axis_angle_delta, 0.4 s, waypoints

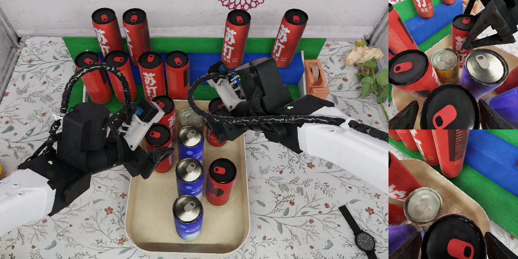R 381 -60 128, 53 41 -74, 62 -79 0, 75. L 316 81 128, 54 -66 -52, -78 -63 -3, 76. Camera -5 8 700, 52 -1 -86, 0 -100 1

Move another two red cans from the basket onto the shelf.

right position: 0.3 0.2 -0.4; rotation: -0.26 -0.34 0.90 0.1; gripper: 7.6
left position: -0.3 -0.2 -0.5; rotation: -0.24 0.93 -0.29 1.3; gripper: 7.6
